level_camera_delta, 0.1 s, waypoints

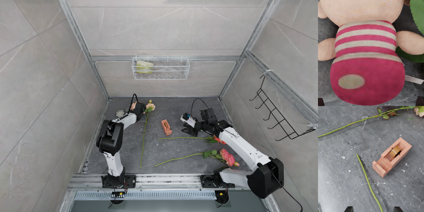R 166 686 394, -69 66 29, 40 1 92, 40. L -180 822 572, -18 82 54, 98 18 4, 95. Camera 889, 0 76 65, 100 0 0

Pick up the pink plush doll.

R501501500500500500499 L496519521502499503501
